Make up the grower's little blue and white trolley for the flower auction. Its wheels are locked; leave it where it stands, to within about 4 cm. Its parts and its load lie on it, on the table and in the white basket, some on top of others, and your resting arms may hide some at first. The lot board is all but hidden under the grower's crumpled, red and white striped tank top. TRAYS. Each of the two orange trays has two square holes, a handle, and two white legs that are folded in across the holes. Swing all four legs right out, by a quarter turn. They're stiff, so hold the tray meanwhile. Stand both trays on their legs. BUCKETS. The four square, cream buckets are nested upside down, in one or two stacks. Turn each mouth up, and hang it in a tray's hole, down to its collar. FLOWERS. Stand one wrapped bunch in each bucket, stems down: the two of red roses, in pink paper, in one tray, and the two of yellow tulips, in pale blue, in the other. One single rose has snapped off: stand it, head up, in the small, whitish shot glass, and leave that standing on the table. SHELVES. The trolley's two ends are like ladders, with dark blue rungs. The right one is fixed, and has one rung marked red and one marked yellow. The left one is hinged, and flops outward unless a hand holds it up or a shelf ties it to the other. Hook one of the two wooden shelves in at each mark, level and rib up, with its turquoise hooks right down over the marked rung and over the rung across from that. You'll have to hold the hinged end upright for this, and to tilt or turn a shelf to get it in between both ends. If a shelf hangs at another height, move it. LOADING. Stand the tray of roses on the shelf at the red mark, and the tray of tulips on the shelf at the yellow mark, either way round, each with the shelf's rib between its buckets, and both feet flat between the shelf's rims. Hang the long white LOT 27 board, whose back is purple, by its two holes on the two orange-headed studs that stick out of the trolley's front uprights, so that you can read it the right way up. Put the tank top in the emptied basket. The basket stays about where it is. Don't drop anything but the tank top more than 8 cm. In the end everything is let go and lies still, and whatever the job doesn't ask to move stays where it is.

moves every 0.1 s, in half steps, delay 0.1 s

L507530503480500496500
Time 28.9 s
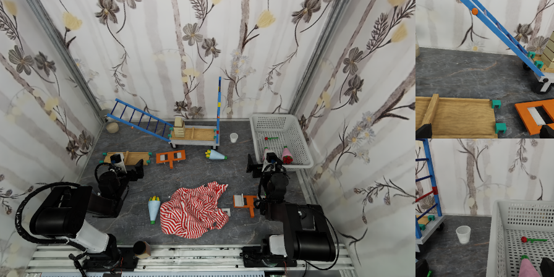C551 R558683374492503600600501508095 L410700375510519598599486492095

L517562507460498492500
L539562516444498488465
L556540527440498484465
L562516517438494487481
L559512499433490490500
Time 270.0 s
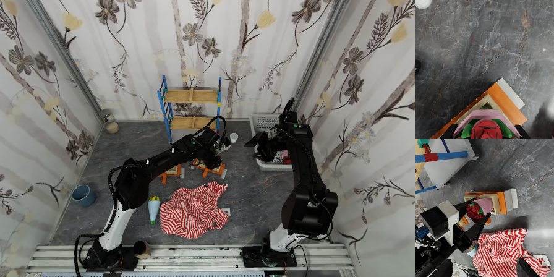C551 R543671369442576529561565455052 L509704376544586526551500414049

L494488493
L494488493
L494488493
L496488494
L498488495
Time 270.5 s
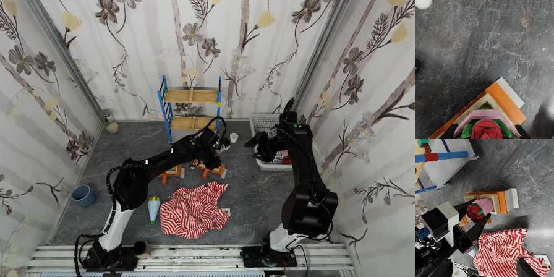C551 R543671369441576529561565455052 L509704376544586526550500414049

L499490497
L498492499
hold
hold
hold
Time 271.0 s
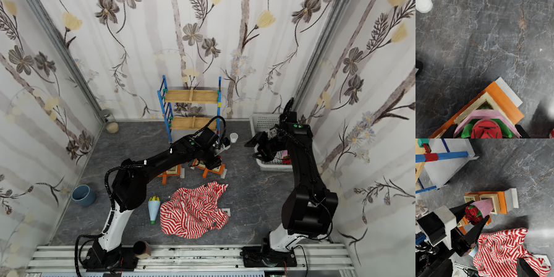C551 R543671369441576529561565455052 L509702375545585527550501413049

hold
R526514515502498484500
R552526532504496469500
R596546566507490447500 L496500498499498502514
R636560595509486430500 L495498496499500502514
R662572604507482421500 L482480486497500503511
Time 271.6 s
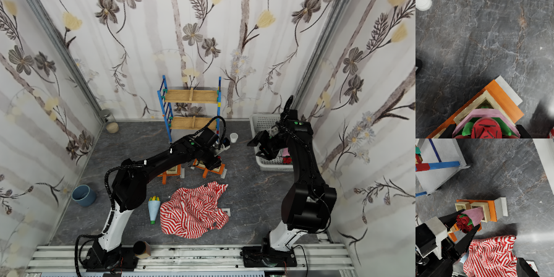C551 R549674374450582529570558457052 L508702375544586527550501413057

R674576596503478415500 L469462476
R679574581497474414500 L455432466497500503500
R683572571492470414500 L448412463496500505500
R685572561486470418500 L457410473497500503500
R685574555483470421500 L468416483497498501500
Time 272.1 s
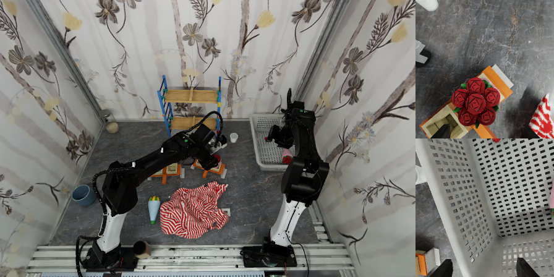C551 R579687392486596526592522468052 L503691370543586526549502413062

R654580546483476437500 L482446497498498499500
R621586537486482451500 L490472504499498497500
R574574524490488468500 L493492506
R545558517493492480500 L497498507
R528536510497496486500 L500498506
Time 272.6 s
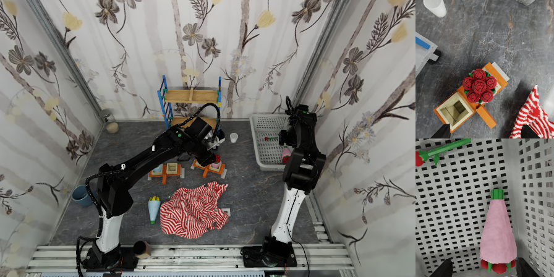C551 R600702399509598518598494479052 L501681369544586527550502413062

R524528505496498490500 L500498506
R523524503495500491500 L499498508
R520520504497500492500 L501498509
R520518504497500492500 L501498507
R520518504497500492500 L503498503
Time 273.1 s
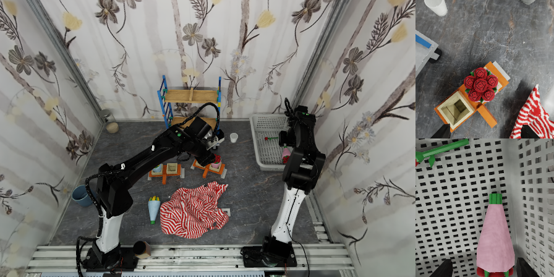C551 R601704400511598518598493481052 L500681369544586527550502414062

R519518501497502492500 L504502502
R514512502498502495500 L502506501
R508502501 L502506501
L502506501
L501506503
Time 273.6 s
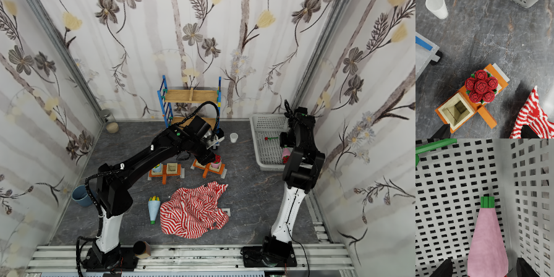C551 R603706400514598517598489481052 L501680369545585527550501413062

L502506501
L500508500
L500510500
L500510500
L500510500
L500510500
L500510500
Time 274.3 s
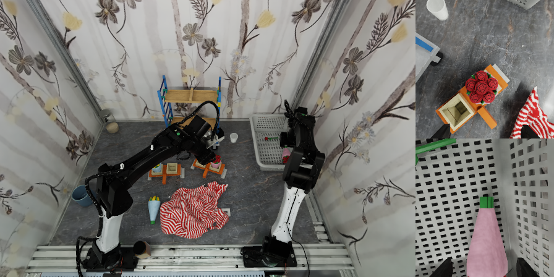C551 R604706400514598517598489481052 L501680370545585527550501413062

L500508500
L500506500
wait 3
R504510510503500499500
R509524519505498498500
R515548526
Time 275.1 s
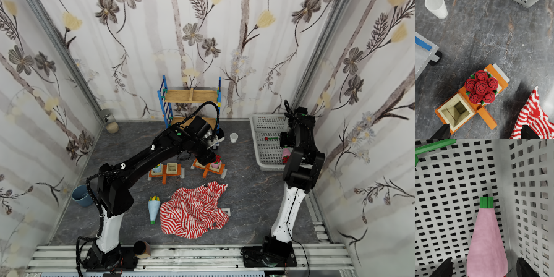C551 R604706401514597517598489481052 L501681370545585527550501413062

R517574527
R517588516
R513590505495498502500
R507568499495498502500
R504546500495498502500
